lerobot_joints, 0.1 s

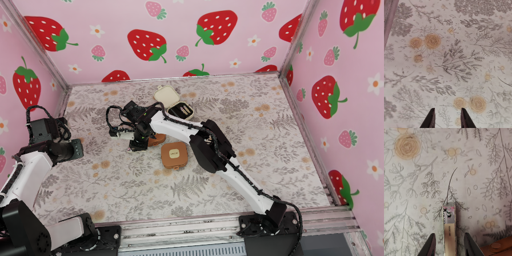R joints 51 146 128 -48 -16 -33, 337 177 41, 3 48 -88, 100 -6 0, 33. L joints 14 70 45 -34 2 3, 291 374 121, 51 9 -86, 18 -98 0, 29. Camera -136 -45 849, 56 -2 -83, -7 -100 -2
{"right_j1.pos": 50.7, "right_j2.pos": 145.9, "right_j3.pos": 127.9, "right_j4.pos": -47.8, "right_j5.pos": -16.2, "right_j6.pos": -32.7, "right_grip.pos": 36, "left_j1.pos": 14.4, "left_j2.pos": 70.1, "left_j3.pos": 44.7, "left_j4.pos": -33.7, "left_j5.pos": 1.5, "left_j6.pos": 3.3, "left_grip.pos": 31}

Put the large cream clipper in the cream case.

{"right_j1.pos": 50.6, "right_j2.pos": 145.7, "right_j3.pos": 128.4, "right_j4.pos": -48.5, "right_j5.pos": -16.2, "right_j6.pos": -32.8, "right_grip.pos": 37, "left_j1.pos": 14.4, "left_j2.pos": 70.1, "left_j3.pos": 44.7, "left_j4.pos": -33.7, "left_j5.pos": 1.5, "left_j6.pos": 3.3, "left_grip.pos": 31}
